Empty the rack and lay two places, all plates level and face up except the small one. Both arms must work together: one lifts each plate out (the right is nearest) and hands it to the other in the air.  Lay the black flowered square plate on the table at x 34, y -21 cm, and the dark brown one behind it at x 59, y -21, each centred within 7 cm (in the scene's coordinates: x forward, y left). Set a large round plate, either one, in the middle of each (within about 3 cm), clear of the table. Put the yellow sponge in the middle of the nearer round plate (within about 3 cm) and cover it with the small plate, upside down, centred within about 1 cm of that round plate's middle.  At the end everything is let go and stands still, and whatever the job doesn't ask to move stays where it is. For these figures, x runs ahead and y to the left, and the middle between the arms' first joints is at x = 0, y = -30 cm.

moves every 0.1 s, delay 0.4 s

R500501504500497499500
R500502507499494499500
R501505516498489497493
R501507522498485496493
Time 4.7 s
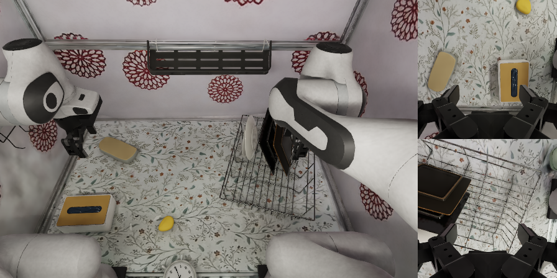C550 R563649366500600500501500400085e564565247 L409645365501600503501503400085e411565243

R501508526498483496489
R501508525498482496494
R502507526498482496490
R502507526498482496494
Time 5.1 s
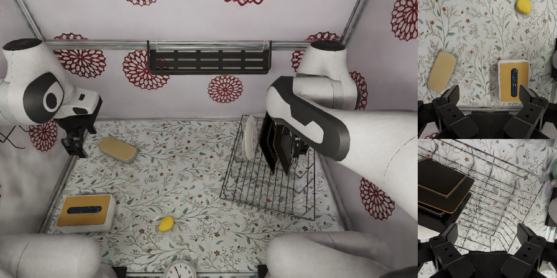C550 R563650369503600499514498401081e564562252 L409645365501600503501503400085e411565243

R502508526497481496490
R502508525497481495494
R501508526498482495490
R501507526498482496494
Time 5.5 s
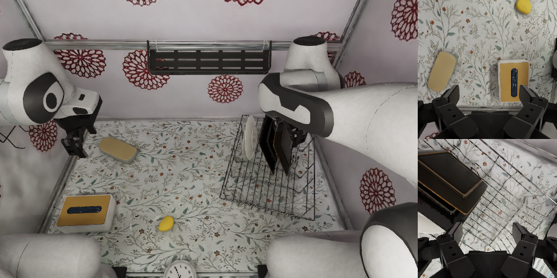C550 R564653380509600497540494409069e565558265 L409645365501600503501503400085e411565243

R502507525498482496490
R502508526498482496494
R501508526498482495490
R501508525498482496494
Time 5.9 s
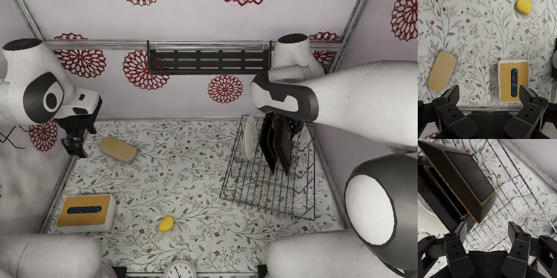C550 R564657390517599497564487424057e564557278 L409645365501600503501503400085e411565243

R501504515499490497500
R502504512499492498494
R502503513498489497494
R500505516499490498495
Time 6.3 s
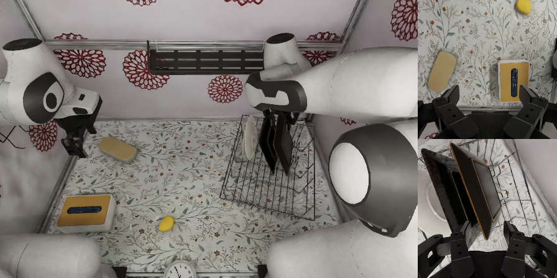C550 R564660400523597500581480445045e563557288 L409645365501600503501503400085e411565243

R500505512499493498500
R501502508500494498495
R501501507499495499495
R500503508499495499500
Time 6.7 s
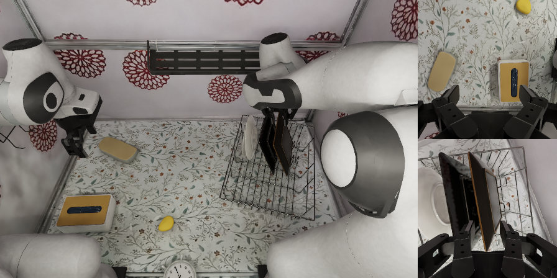C550 R565661405526596501587477457037e563557293 L409645365501600503501503400085e411565243

R500504509499495499500
R500502508500495499500
R501501505500496499500
R501501504
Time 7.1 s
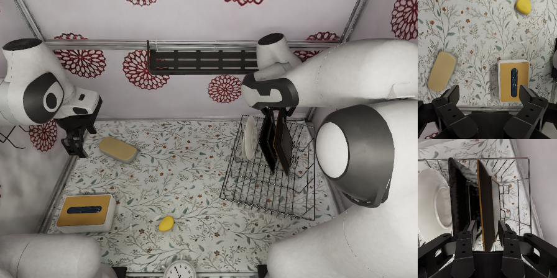C550 R565663409528596503591474467032e562558297 L409645365501600503501503400085e411565243

R500502503
R500502502
hold
hold
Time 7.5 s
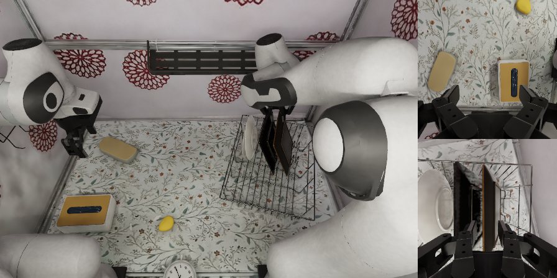C550 R565663411529596504592473472032e562558299 L409645365501600503501503400085e411565243

hold
R501504501
R503508500
R505518499
R507524499
R507523499500499499500
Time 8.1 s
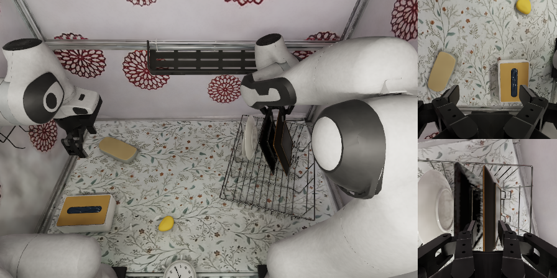C550 R565664412529596504592473473032e562558300 L409645365501600503501503400085e411565243

R506518500
R507506499499500495500
R510499498498500491500
R512495497496500486500
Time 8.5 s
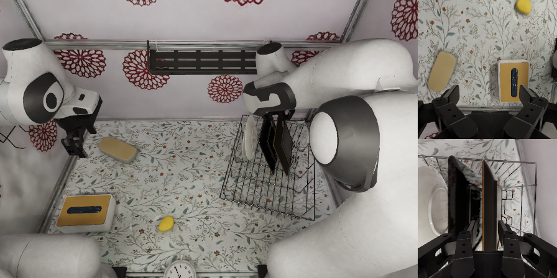C550 R567671411530595504592472473032e562559302 L409645365501600503501503400085e411565243

R510495497496500485500
R508497499497501489500
R507498499497501488500
R510498498495500483500
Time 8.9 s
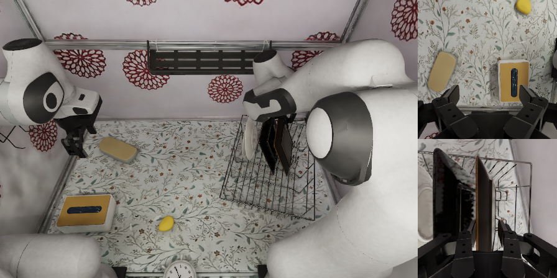C550 R571674410538592502590463475032e561559305 L409645365501600503501503400085e411565243

R505500499496500484493
R500503501497500489493
R501501502498500495478
R498501502499501497484
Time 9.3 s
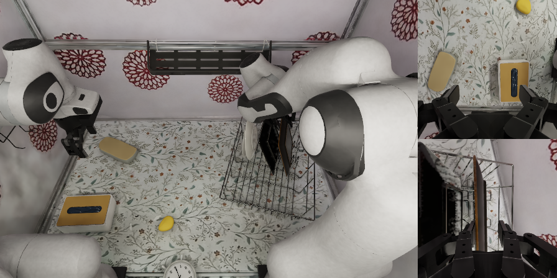C550 R575672409556583497580445477032e559561308 L409645365501600503501503400085e411565243

R495502502500501499479
R496501500500500500488
R499500500500500500492
hold
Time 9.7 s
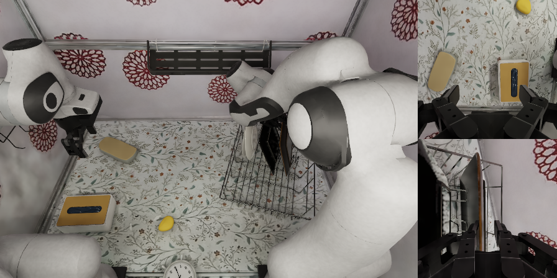C550 R575673409567574494572434480017e557563314 L409645365501600503501503400085e411565243

hold
hold
hold
hold
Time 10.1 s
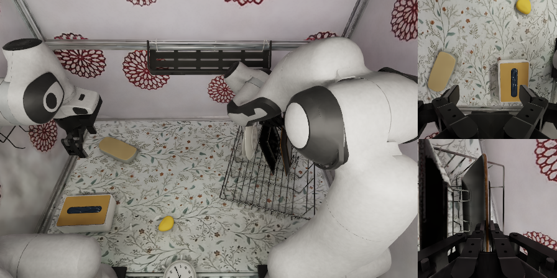C550 R574674410567574494572433480005e556563315 L409645365501600503501503400085e411565244

R500496500 L502501502498498498500
R499493500 L504503504497497496500
R499482500 L509506508493494493500
R499472500 L512507511491491490500
R499463499 L514507513490491489493
R499462499 L512506513491491489493
R499472499 L510504508493493492495
R501472499500499502496 L509503508494494493500
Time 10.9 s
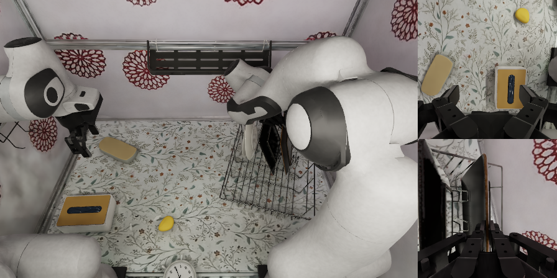C550 R574670410567574494572434479005e557562313 L411647366508600496509496400085e411563250

R503469499501499505496 L510503508493494493500
R504461499502499506496 L510505509492493492500
R505461498502498508496 L509506510492493492494
R505466498501498509496 L510505509493494492494
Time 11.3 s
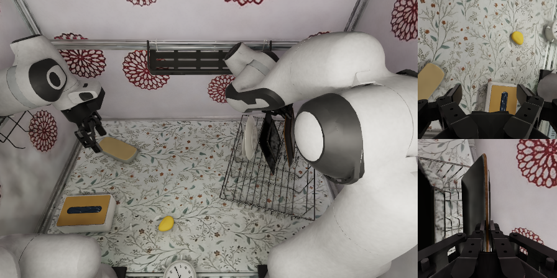C550 R573657410566575494572434479005e558560306 L415650370523596487519482403078e409558263

R506466498502498511496 L510504508493494492500
R505475500501498507496 L507503506496495495500
R503476499502498507496 L507503507495495495500
R502473499502498509496 L509503508494493493500
